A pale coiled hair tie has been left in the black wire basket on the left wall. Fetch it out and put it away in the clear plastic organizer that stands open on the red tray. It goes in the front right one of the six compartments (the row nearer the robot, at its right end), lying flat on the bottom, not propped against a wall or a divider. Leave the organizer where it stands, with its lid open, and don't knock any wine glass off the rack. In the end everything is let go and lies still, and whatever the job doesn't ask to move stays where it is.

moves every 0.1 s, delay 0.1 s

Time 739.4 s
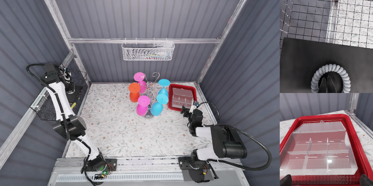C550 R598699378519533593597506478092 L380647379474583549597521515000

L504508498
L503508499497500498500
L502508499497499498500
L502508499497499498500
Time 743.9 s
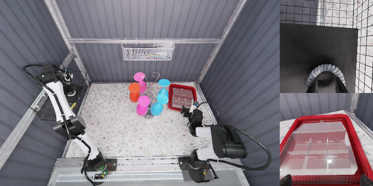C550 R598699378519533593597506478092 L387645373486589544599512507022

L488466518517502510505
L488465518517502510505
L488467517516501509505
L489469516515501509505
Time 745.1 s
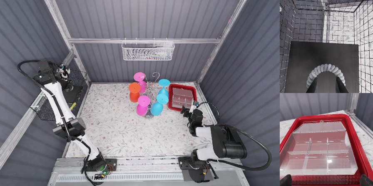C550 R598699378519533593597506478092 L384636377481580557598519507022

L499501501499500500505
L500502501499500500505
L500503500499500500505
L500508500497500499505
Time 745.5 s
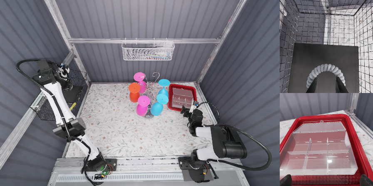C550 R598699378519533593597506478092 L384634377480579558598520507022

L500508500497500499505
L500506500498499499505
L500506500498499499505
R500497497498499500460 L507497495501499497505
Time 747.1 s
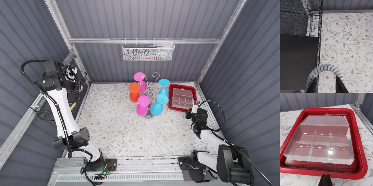C550 R596695371511544589599503487000 L408628367493577563600505505022

R496494493495496499500 L533500484502502496505
R496494492495495499500 L527499486503501498505
R494497491494495499500 L527504487503501499505
R493494490494494499500 L532511484502502499505
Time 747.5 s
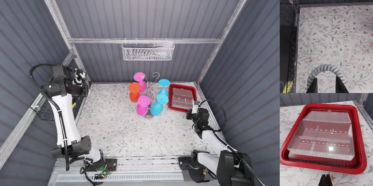C550 R595694368507549587600501492000 L421632360500580560600501499022

R495492493496496499500 L524505488503502500505
R495493492495495499500 L520503488505501500505
R494495491494495499500 L521507488504501500505
R492494489494494499500 L526517484502502500505
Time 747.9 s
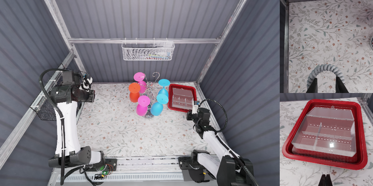C550 R594693366504553585600500496000 L430637355504581559600500493022

R494494492496495499500 L520509489503501500505
R493495491496495499500 L517509489503500500505
R492496490495494499500 L518511490503501500505
R491493489494494499500 L524520485501503500505
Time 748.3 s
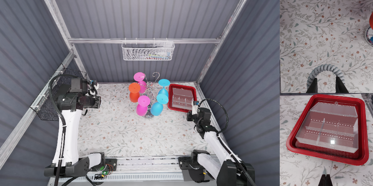C550 R592692363501557582600499499000 L438644350507582557599500488022

R493492492496495499500 L518512489502501500505
R492494491496495499500 L516511490503500500505
R490497489495494499500 L518514490504501500505
R488496488494493499500 L524522485502503500505
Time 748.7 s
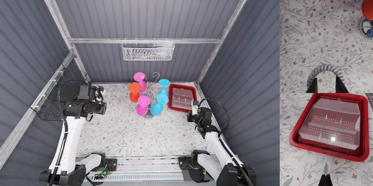C550 R591692361499560580600498502000 L445651345510583554598500481022

R490493491496494499500 L516514489502501500505
R489494491495494499500 L516512492504501499505
R488496489495494499500 L518514492504502499505
R486496487494493499500 L524522487503504499505
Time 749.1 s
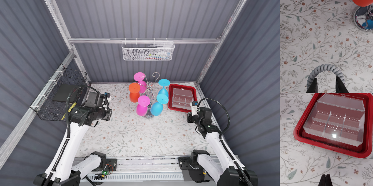C550 R589691358496564577600497507000 L452658340514584552597500474022

R490496489496494500500 L517513491503502499505
R490495489495494500500 L517513493504501498505
R489496488495494499500 L519515492505502498505
R487496487494493499500 L525522488504505498505
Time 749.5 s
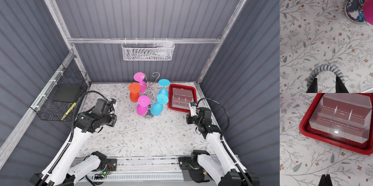C550 R587691356494567574599497511000 L459664335518584551595500467022

R489496489496494499500 L518514492504503498505
R490497489495495499500 L518512495505502497505
R489497488495494499500 L521514494506503497505
R487496487494493499500 L527521489505506497505
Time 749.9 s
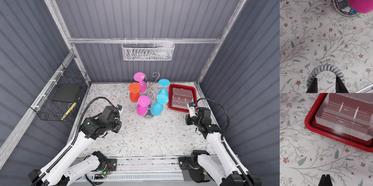C550 R584691353490570570599497517000 L467673330523584549591500458023

R490496489496495499500 L519513494504504497505
R490497488495495499500 L519512497505503496505
R489498487495495499500 L523513496507505496505
R488498486494494499500 L529521490506508496505
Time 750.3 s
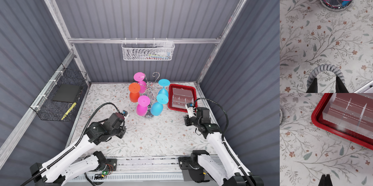C550 R581690351488573567598497521000 L473679326528583548587500450023

R491497488496496499500 L522514494505505496505
R492498488495496498500 L522512498506504495505
R490498487495495498500 L526513498506505495505
R489498486494495498500 L531520494506507496505
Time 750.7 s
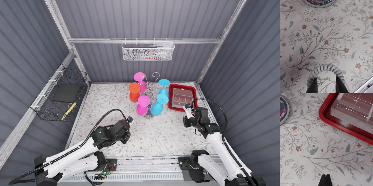C550 R577691348484576564596498526000 L480687322534582546580500441023

R492498488495497499500 L524514496504504496505
R493499487495497498500 L525513499504503496505
R492500486494497498500 L529514500505503495505
R489500485494496498500 L534522498504505496505
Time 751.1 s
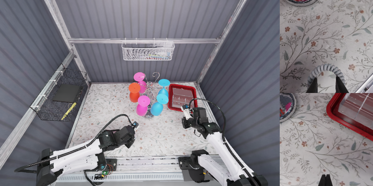C550 R574691346482578560595497532000 L488694318538582543574500433023

R493499488495498499500 L525516498503504496505
R494500488494498499500 L526512502503502495505
R494500488494498499500 L528510503503502495505
R492500487494497499500 L529515501503503496505
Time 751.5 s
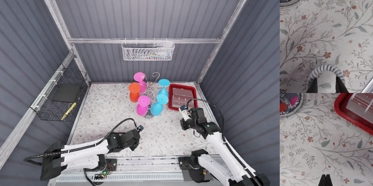C550 R571691343480581556593498537000 L497702317541581541569501428023

R492501488494498499500 L525515500502502497505
R496501490494499499500 L518507501503501496505
R496501491495500499500 L517503503502500496505
R496500491495500499500 L514503503502500497505
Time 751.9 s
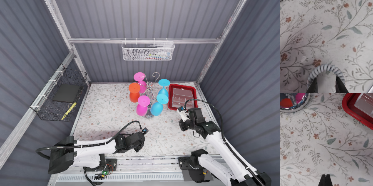C550 R568691341478582552592498540000 L502707316543581539567501425023

R495501490495499499500 L512505503501500498505
R496500491495499499500 L512503502501500498505
R497500491495500499500 L512502501501500497505
R497500491495500499500 L512501501501500497505
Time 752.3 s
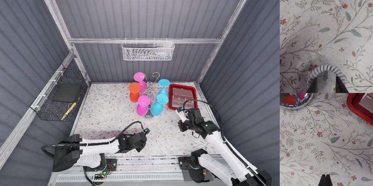C550 R566692339477584550590499543000 L504710316542582539566501425023

R497500492496500498500 L512501501501500497505
R498501492496500498500 L511501501501500498505
R500500494496500499500 L509499500501500498505
R502500495497501499500 L508496500501500497505
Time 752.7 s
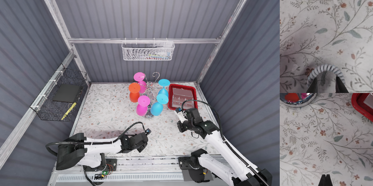C550 R565692338477584548590499544000 L506712316542582538566502425023

R502499496497501499500 L507493501501499497505
R502499495 L507493501501499497505
R502499496497501499500 L506494501501499497505
R502499496 L506494501501499497505
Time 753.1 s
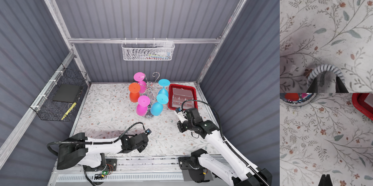C550 R565692337477585547590499544000 L506712316542582538565501424023

R501500497 L505494502501499497505
R501501498 L504495502501499498505
L503495502501499498505
L503496502501499499505
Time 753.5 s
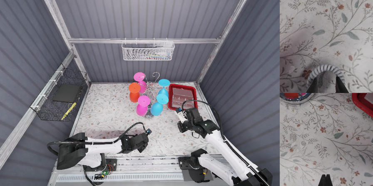C550 R565692337478586546590500543000 L507712316543582538566500425023

L501497502501500499505
L500498501501500500505
L499500501501500500505
L499500501500500501505
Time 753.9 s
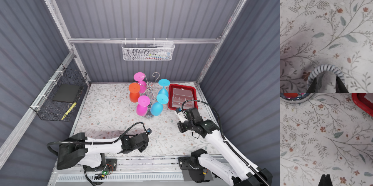C550 R566692337479586546590500543000 L508711316544581539566500425023

L499500500500500501505
hold
L499501500500500501505
L499501500500500501505
L499505500499500502505
L499508499497500503505
L499514499496500505500
L498517499495500506505
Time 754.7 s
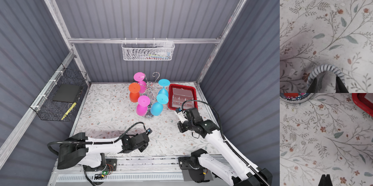C550 R565692337478586546590500543000 L508711317544581539566501425023

L498518498494501506505
L498513497495501505500
L498511497495501504500
L497512498494500504500
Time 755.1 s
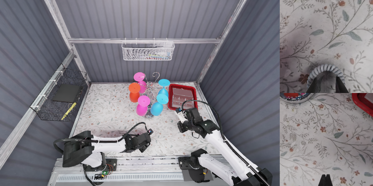C550 R565692337478586546590500543000 L509715317540584537566502425023

L497514498494500505500
L496516498493500505500
L496514497494500504500
L496510497495500503500
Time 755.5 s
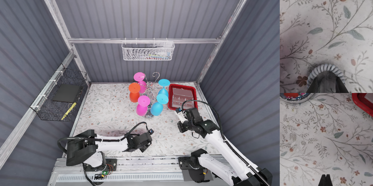C550 R565692337478586546590500543000 L509718317537586534566502425023

L496507497496500502500
L496506497496501502500
L496506498497500502500
L496506498497500502500
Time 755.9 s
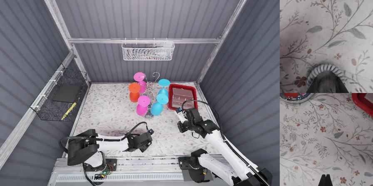C550 R565692337478586546590500543000 L509718316537587533566501425023

L496505498497500502500
L497504498
L498502499
hold
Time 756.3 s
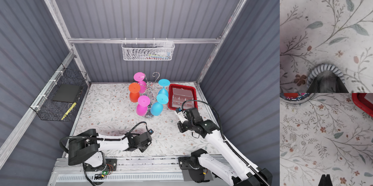C550 R565692337478586546590499543000 L508719316535588531566500425023

hold
hold
L500500500501500500496
hold
hold
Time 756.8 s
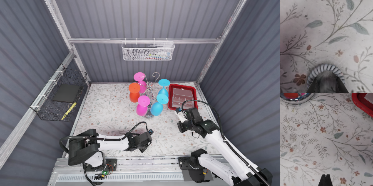C550 R565692337478586546590499543000 L508719316535588531566500425020

hold
hold
hold
hold
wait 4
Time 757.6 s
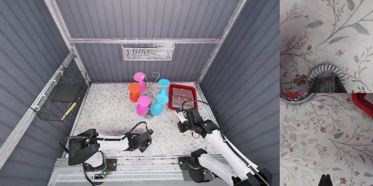C550 R565692337478586546590499543000 L508719316535588531566500425020

L498489501502500497500
L497477501505499493500
L489466503507498491500
L479461505508496491500
L471464506507495493500
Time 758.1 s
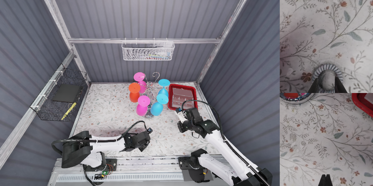C550 R565692337478586546590499543000 L507712317542583536567499426020

L474479504504496497500
L467488506502494502500
L461493508500493504500
L453491509499492505500
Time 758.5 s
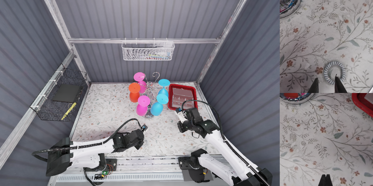C550 R565692337478586546590499543000 L501701319546577544571498429020

L461493506499495504500
R496501497500498500500 L462497505497495505500
R492502494500495500500 L460500505496495506500
R489503491499493499500 L455498507495493505500
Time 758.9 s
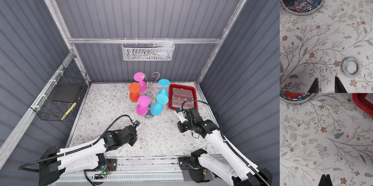C550 R564692336477586545589499545000 L488697325539578549579499439020

R492503492499495499500 L466497502496496504500
R488504489499493499500 L468496502496495503540
R484506486498490498500 L467495504497494502540
R480508482497488497500 L461490510498490501540
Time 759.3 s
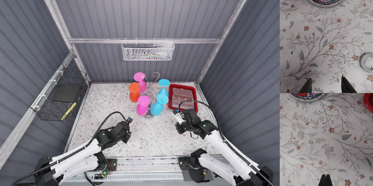C550 R559692334473586543584499554000 L476696328531580551585500448059

R486508486497491497500 L471489507499494500533
R485510486497491497500 L474489507499494500524
R483510485497491497500 L472488509499493499508
R477511482496488496500 L466486513500490499500
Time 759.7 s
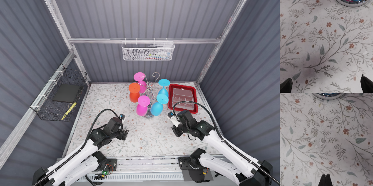C550 R553693330470587538577498564000 L466694332524580555591501459091

R485509488497493497500 L478487508501494498500
R483509489497493497500 L479487508501495498500
R477508489498492498500 L476487511501493498500
R471509486498489498500 L469485515502490498500
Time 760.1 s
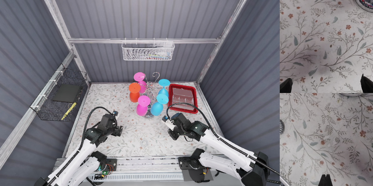C550 R545696324468590530566498575000 L454691337515580558597501474091

R467511487498489497500 L469484517503489498500
R464510489498489497500 L472485516503490498500
R462511490498489497500 L472484518503490498500
R461512492498491497500 L484487514503495498500
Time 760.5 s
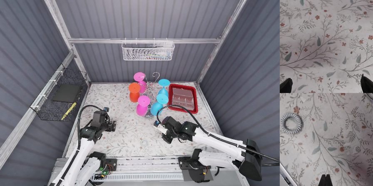C550 R535700319468592522554498584000 L443689341505579561600501490091

R461513493498492497500 L496488510504500498500
R462513494498493497500 L505490506504503498500
R474510497498496498500 L506489505504504497500
R479509498499498498500 L506489505504503498500
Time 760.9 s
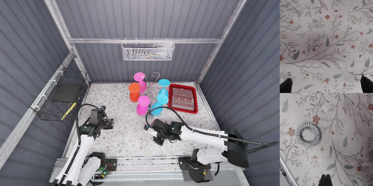C550 R522704316470594516544499590000 L439689342501581559600502496091

R483508499499499498500 L506489505505503498500
R483509498498499497500 L504490504504502498500
R486509499498500497500 L503493503503502499500
R490508499498500497500 L502496502
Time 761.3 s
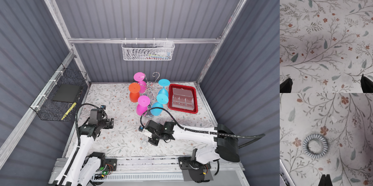C550 R515707316471595514541499591000 L440687343504579561600500494091

R493507499 L501498501
R495506498
R496507498499500497500
R495507498499500497500
